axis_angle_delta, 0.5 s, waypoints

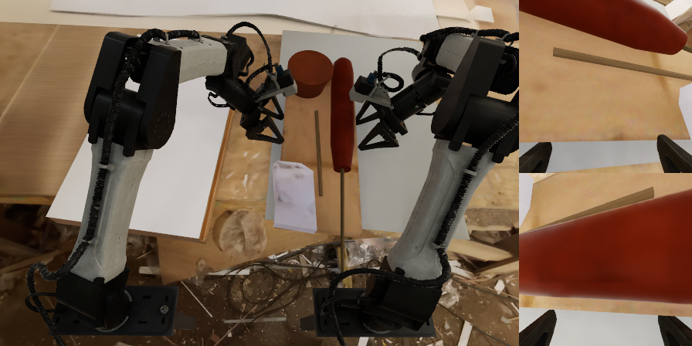R 384 -263 30, -14 64 -75, 95 -11 -28, 93. L 396 -69 31, -25 -77 -58, -95 8 30, 94. Camera -37 -11 597, 48 -2 -88, 1 -100 2

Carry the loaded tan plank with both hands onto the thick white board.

right position: 0.8 3.6 -0.9; rotation: 0.68 0.33 -0.65 25.2; gripper: 6.7
left position: -1.6 -4.0 0.4; rotation: -0.13 0.66 0.74 13.6; gripper: 6.8
